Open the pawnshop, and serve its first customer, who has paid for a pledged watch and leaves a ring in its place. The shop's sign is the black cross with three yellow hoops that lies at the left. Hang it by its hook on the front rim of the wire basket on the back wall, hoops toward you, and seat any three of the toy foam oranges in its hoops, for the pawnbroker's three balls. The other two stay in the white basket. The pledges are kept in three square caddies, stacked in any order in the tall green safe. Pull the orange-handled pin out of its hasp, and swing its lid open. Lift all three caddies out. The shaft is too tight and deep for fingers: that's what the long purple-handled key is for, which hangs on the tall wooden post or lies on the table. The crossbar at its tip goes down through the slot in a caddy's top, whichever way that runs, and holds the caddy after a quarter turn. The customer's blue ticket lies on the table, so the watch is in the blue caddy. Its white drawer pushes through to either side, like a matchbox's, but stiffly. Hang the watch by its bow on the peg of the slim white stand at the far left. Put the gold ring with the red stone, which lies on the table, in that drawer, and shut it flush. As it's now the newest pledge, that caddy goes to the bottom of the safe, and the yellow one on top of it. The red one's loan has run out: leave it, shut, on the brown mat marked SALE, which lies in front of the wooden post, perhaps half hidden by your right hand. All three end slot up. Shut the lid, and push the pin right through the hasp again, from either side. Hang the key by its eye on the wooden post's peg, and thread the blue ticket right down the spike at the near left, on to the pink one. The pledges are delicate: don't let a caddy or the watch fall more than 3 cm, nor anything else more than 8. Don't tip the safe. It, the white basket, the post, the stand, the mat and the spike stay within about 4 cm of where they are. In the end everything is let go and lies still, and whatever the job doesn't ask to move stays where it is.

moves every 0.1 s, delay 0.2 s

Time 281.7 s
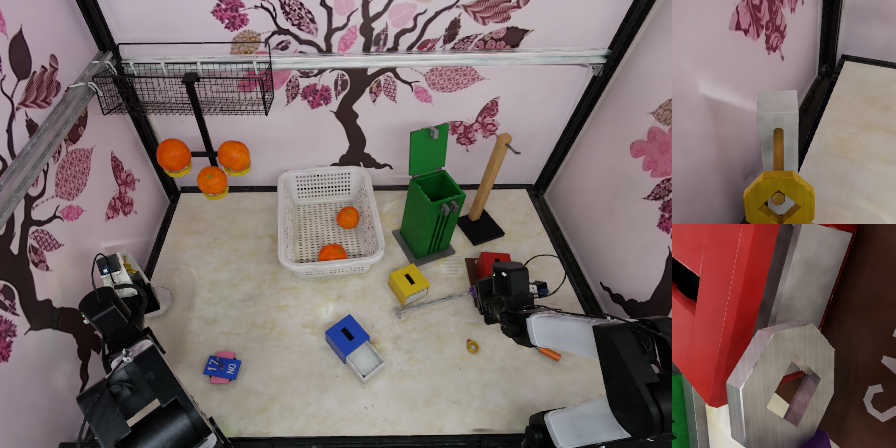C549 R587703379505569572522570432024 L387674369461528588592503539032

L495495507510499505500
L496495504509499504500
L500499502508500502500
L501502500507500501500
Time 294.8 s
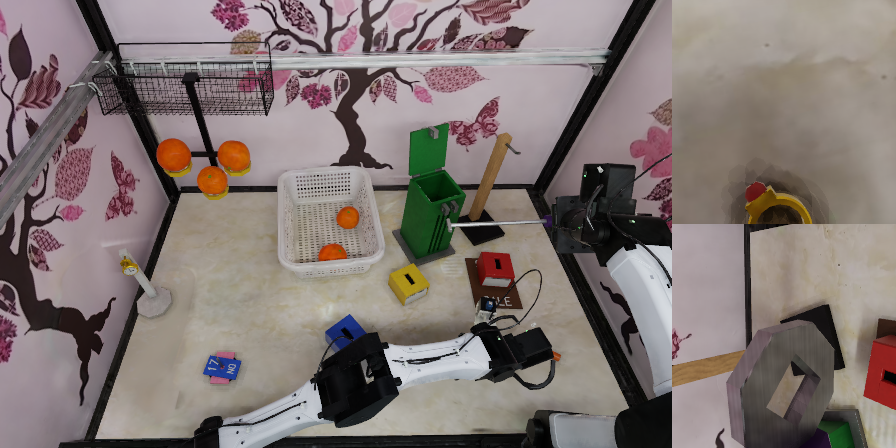C549 R610643382523569569504570429024 L577710345516585551598494479045

L502507506
L502505505
L502503505
L502503505
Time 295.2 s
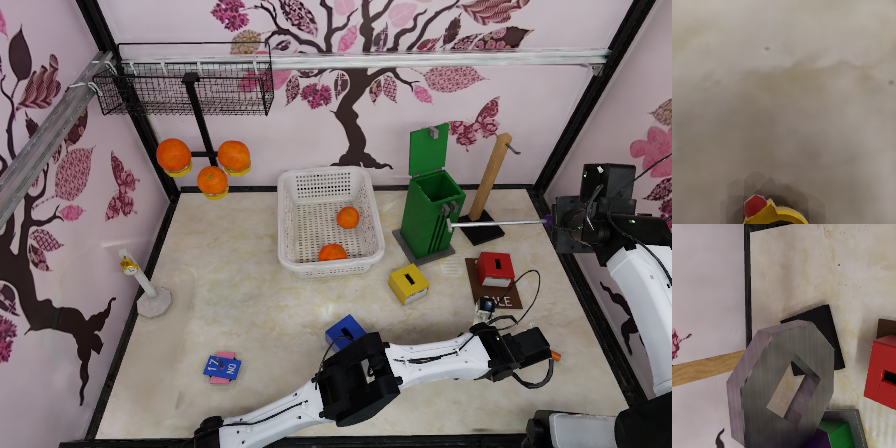C549 R610643382523569569504570429024 L578712346516585551598494479045

L502503505
L501503504
L501502502
hold
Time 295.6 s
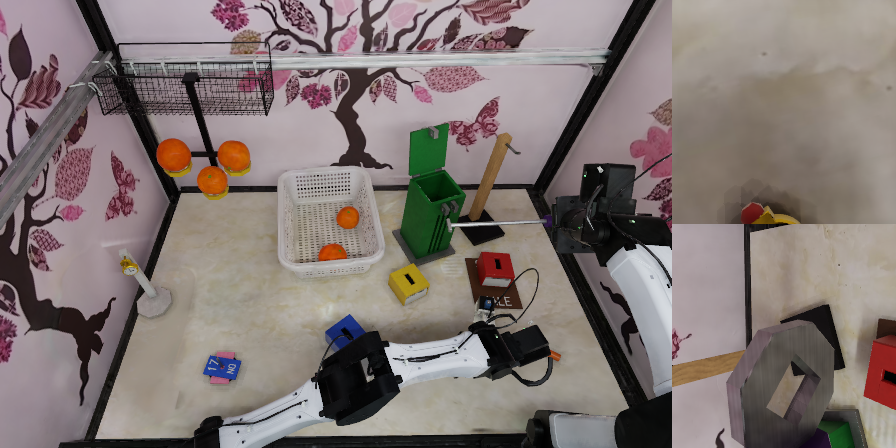C549 R610643382523569569504570429024 L578712347517585550597493479045

hold
hold
hold
hold
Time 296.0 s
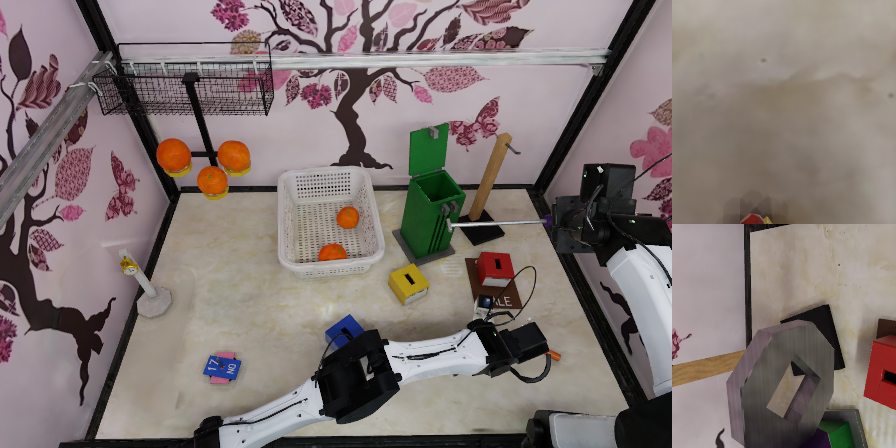C549 R610643382523569569504570429024 L578712347518585549597492478045

L500501499500500501495
L500501499500500501495
L499500499500500501492
L498500499500500501492
L498499499500500501492
L498499499500500501492
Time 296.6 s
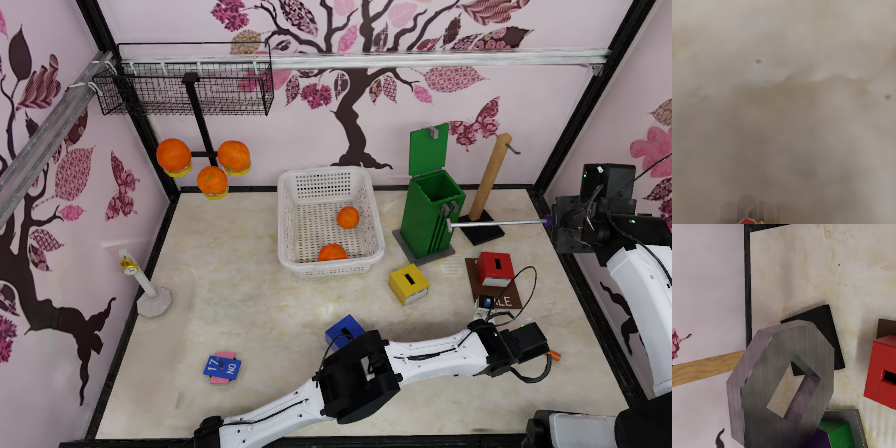C549 R610643382523569569504570429024 L579713347518585549597492478036

L498499499500500501492
L499499500500500500492
L499498500500500500492
L500498500500500500492
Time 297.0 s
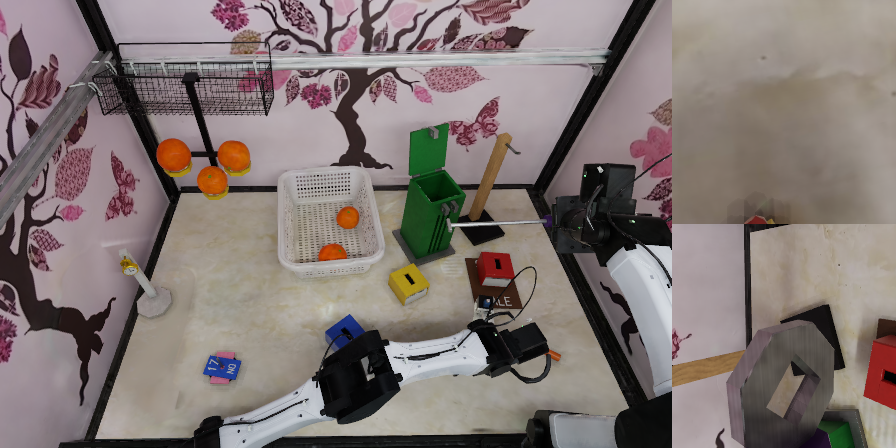C549 R610643382523569569504570429024 L578713347517585549597493479026

L500498500500500500495
L500498500500500500495
L500498500500500500506
hold
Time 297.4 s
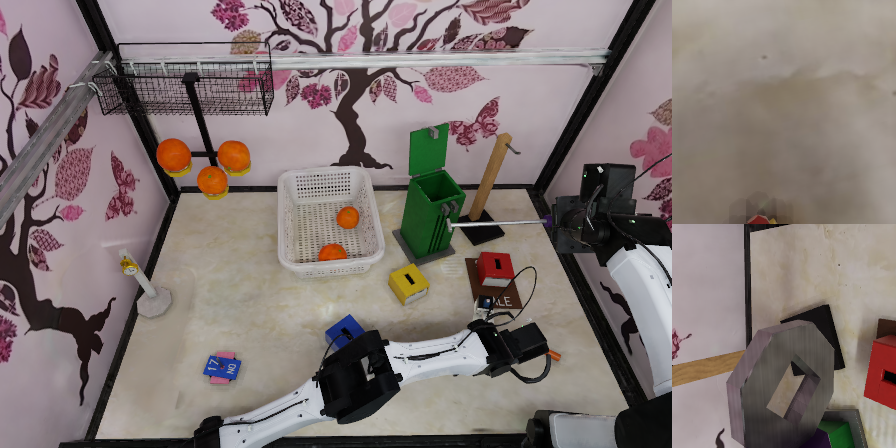C549 R610643382523569569504570429024 L578713347517585549597493479025

hold
hold
hold
hold
L501498501
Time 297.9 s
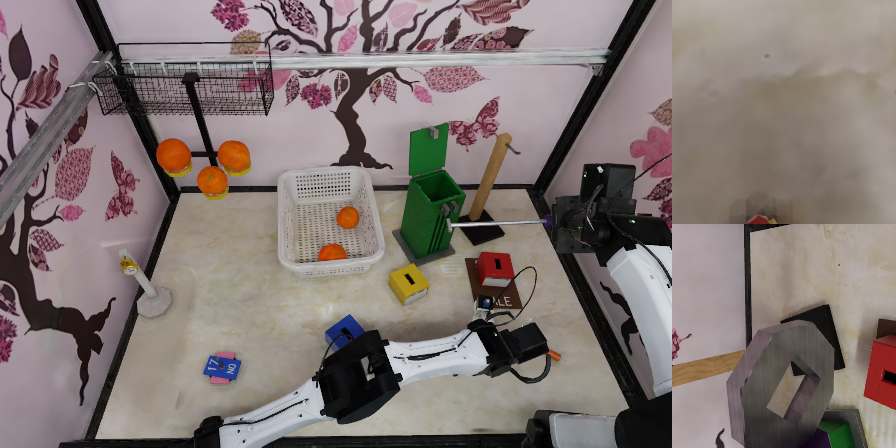C549 R610643382523569569504570429024 L578713347517586549597493479025

L502499501
L502499501
L502499500
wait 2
L496487498
L491474496
L484461494500503502500
L479448494500506503500
L482450495500507503500
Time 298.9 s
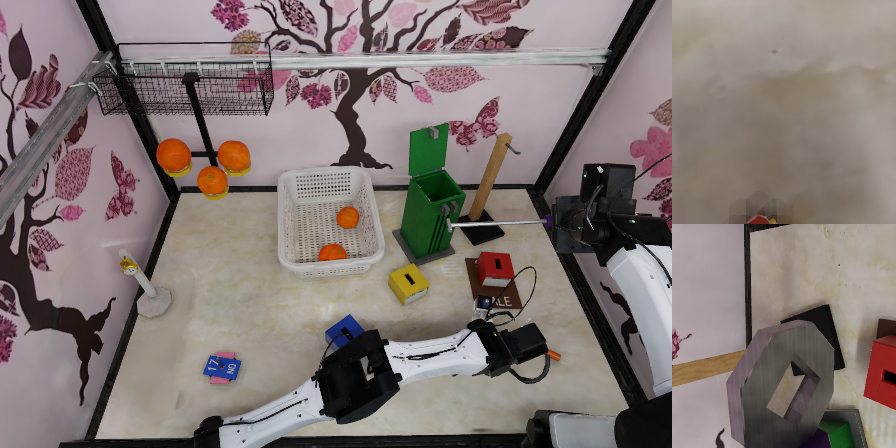C549 R610643382523569569504570429024 L576711346515586548597495478025

L481463496500512506500
L479479499499516511500
L474494500498520515500
L473497502498522517500
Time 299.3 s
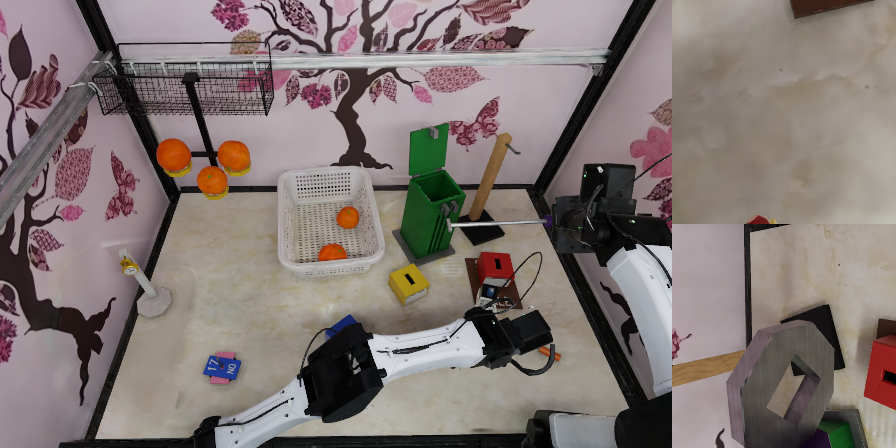C549 R610643382523569569504570429024 L573698345518586548595498468025

L472494502498523516500
L475489502498524514500
L475488500498525513500
L476488500497525513500
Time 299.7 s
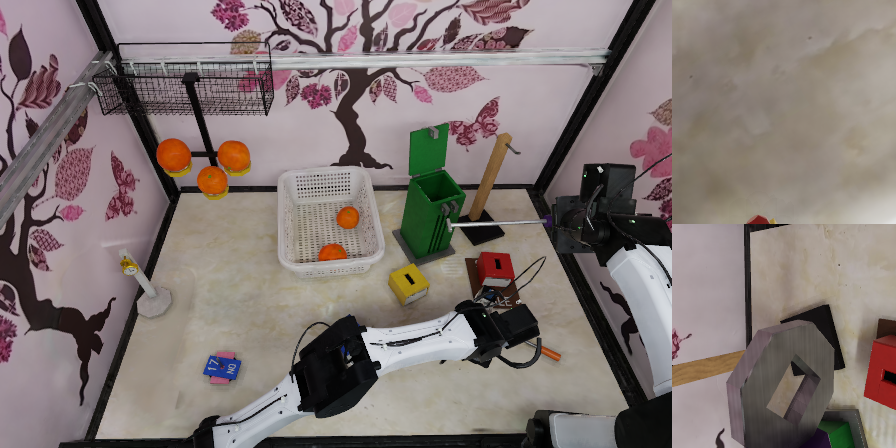C549 R610643382523569569504570429024 L565700345513590543585513449025

L475489499497526513500
L475491499497526513500
L473492497496526513500
L474492497496526512500
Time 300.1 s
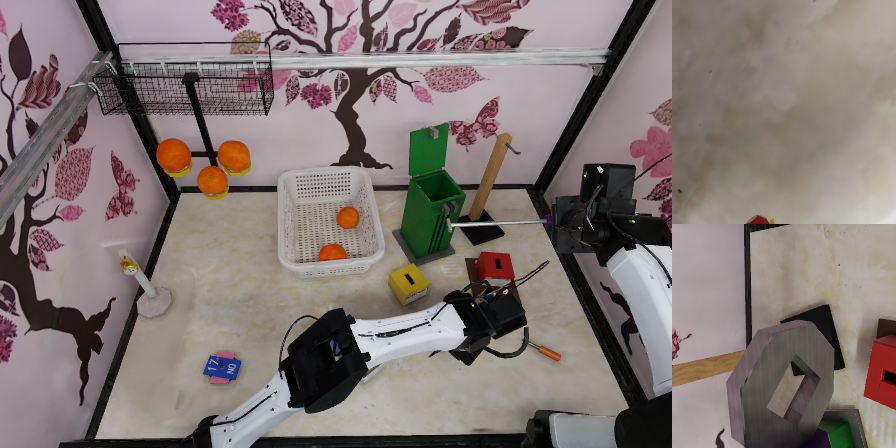C549 R610643382523569569504570429024 L559698346510592538568521430025

L474491496496526511500
L474492495495526511500
L474491495495527510500
L474492494495527509500
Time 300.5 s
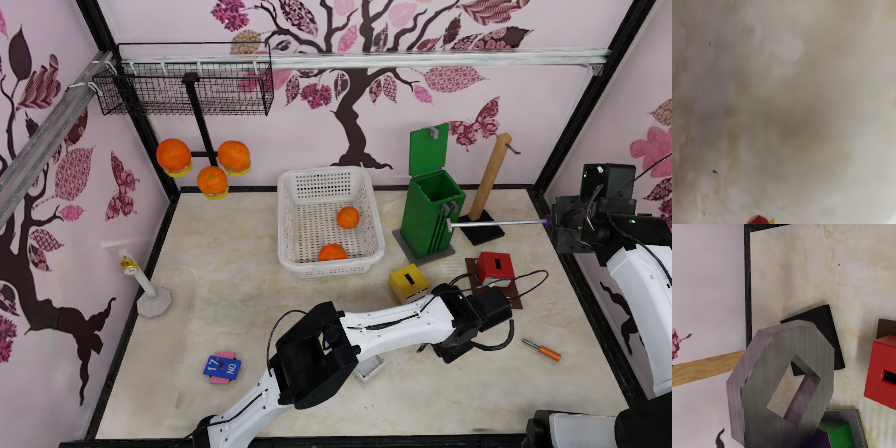C549 R610643382523569569504570429024 L552698345507594532545526415025

L473493493495527509500
L474492493494527509500
R494512500500497500490 L475492492494527508500
R487523500501494499490 L473493492494528508500
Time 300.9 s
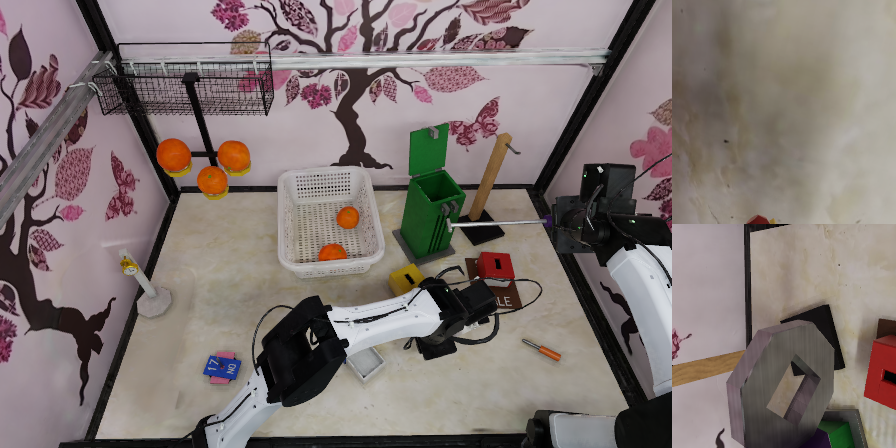C549 R610643382523569569504570429024 L545697345506596527519525405025

R481536498501492499490 L474494491494525507500
R476541497501490500490 L477494491494523505500
R477538499503490500490 L480494491494521504500
R478535500504491500490 L480495490494519504500
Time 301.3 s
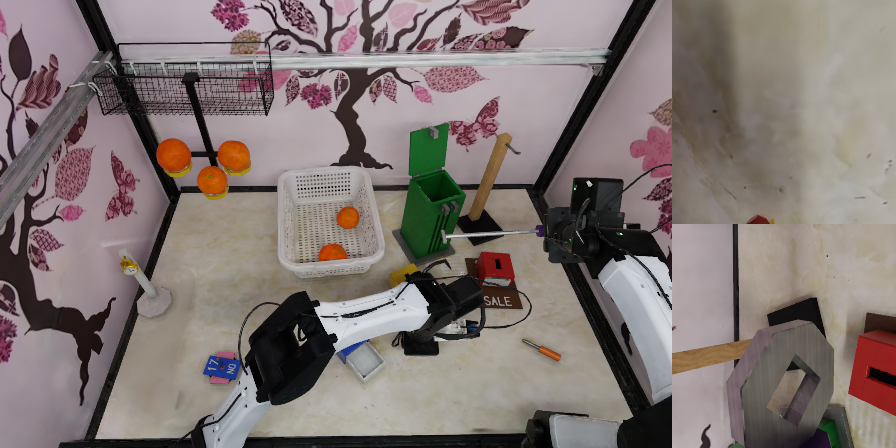C549 R606654380520570569507569428024 L539697344504598522494522403025

R477534501504491499490 L481495490494518503500
R477535501504490499490 L481495490494518503500
R483524502504492499490 L484495491494514502500
R484525502504493500490 L484495491494514502500
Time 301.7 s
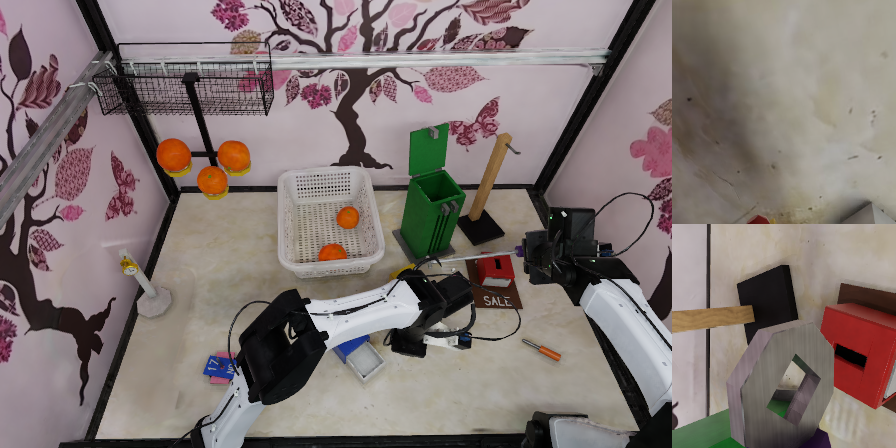C549 R600667378514569571513570429024 L534696342503598518475518405025

R483526502504493500490 L482495490494514502500
R479536500503492500490 L480495488494516502500
R484527500502494500490 L484495490494512501500
R486528502502495500490 L483495489494515501500
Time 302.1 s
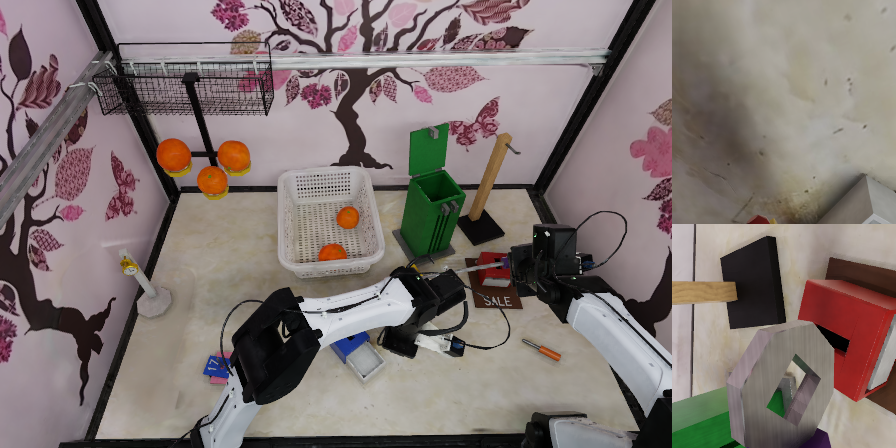C549 R596677378510568572517570431024 L531696341503599515461514409025

R486531504502495500490 L480496488493518502500
R487533502501496500490 L480496487493516502500
R487539502500497500490 L479496486493518501500
R488534505 L479497485492520501500
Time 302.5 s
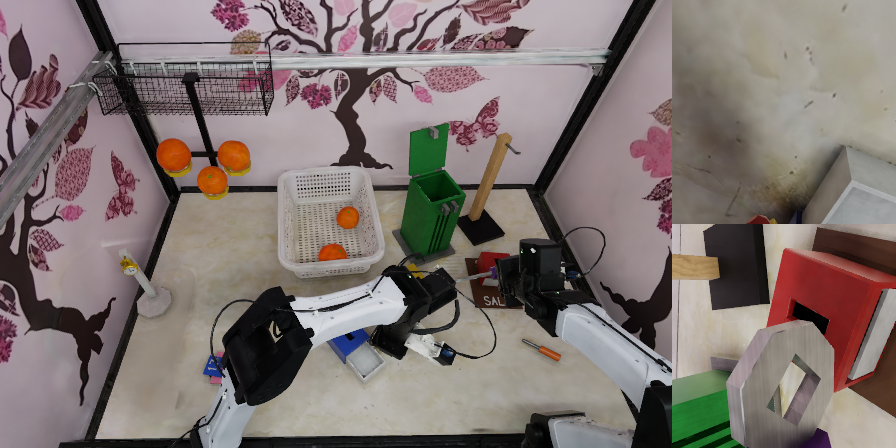C549 R592686377507568573520571432024 L527696340502599511447511416025

R491527506502499500490 L481497486493517501500
R494525503 L484497488493515500500
R496520503501500500490 L485498487493513500500
R496522501 L484499487493512500500
